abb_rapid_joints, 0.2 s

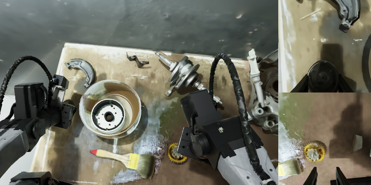R joints 29 78 52 -62 4 35, 198 -134 95, 7 -4 -100, -10 -99 4, 34. L joints 16 70 19 -10 10 14, 245 270 18, 51 -3 -86, -1 -100 3, 48. Camera 93 -5 700, 35 8 -93, 22 -97 0
T_ROB_R: MoveAbsJ [29.3,77.9,51.9,-62.1,4.0,34.8], vmax, fine, tool0;
T_ROB_R: g_MoveTo 33.6;
T_ROB_L: MoveAbsJ [15.8,70.1,19.0,-10.0,9.7,13.5], vmax, fine, tool0;
T_ROB_L: g_MoveTo 48.0;

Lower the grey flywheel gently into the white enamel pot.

T_ROB_R: MoveAbsJ [22.7,72.1,47.8,-57.5,4.1,25.0], vmax, fine, tool0;
T_ROB_R: g_MoveTo 32.5;
T_ROB_L: MoveAbsJ [15.6,69.9,18.7,-8.4,7.8,13.1], vmax, fine, tool0;
T_ROB_L: g_MoveTo 2.9;
